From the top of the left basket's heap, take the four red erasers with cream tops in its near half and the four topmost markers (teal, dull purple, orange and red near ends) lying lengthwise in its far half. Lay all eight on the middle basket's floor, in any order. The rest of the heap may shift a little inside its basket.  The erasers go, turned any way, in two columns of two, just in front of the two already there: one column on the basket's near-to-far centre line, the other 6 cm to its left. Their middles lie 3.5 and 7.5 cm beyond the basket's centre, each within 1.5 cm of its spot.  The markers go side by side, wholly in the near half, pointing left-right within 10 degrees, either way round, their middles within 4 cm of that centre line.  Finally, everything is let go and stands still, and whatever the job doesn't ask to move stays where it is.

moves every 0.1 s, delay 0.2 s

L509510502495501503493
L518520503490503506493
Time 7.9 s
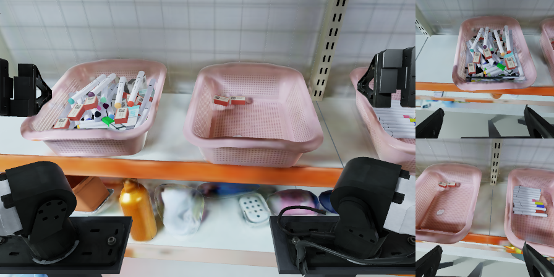C538 R569545341498554584600502502092 L434547343502557582600503496092

L527530512485502507486
L532536518482501507486
L527539530483497503486
L516544534483497502486
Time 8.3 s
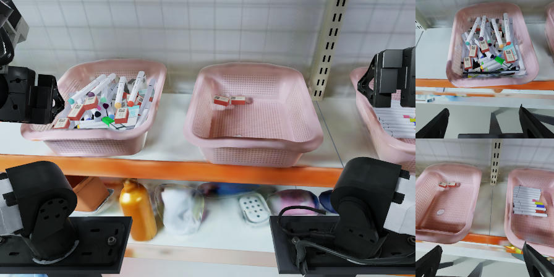C538 R569545341498554584600502502092 L440553345498565576600508495077

L509550534482505502486
L504550535484507499486
L490544533487504497486
L483540530489503496490
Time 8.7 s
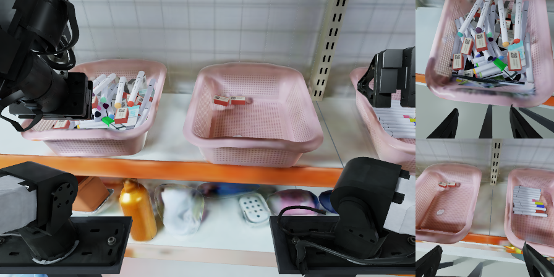C538 R569545341498554584600502502092 L443568361488576564599509509052

L477521529493503497495
L474503530497502497500
L476494525499502498500
L477488524501502499500
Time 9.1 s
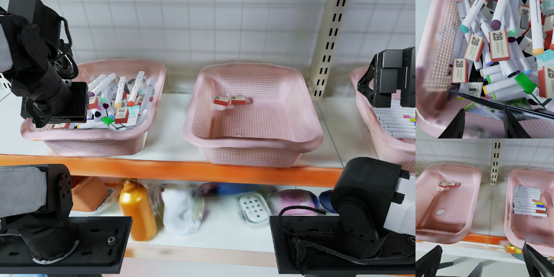C538 R569545341498554584600502502092 L434578370486583554599508514042

L484487519503503499500
L490488516503503499500
L491490511502501501500
L488491507502499504500
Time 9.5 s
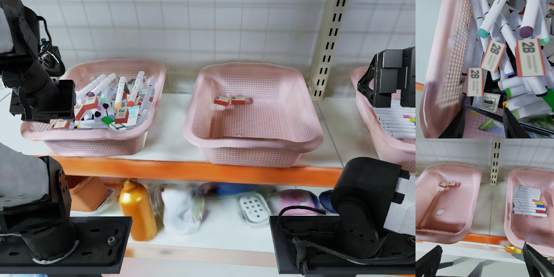C538 R569545341498554584600502502092 L427580374487586549599506515042

L490490507503499504500
L492489507503499504500
L493489507503500503500
L494489507504500503500
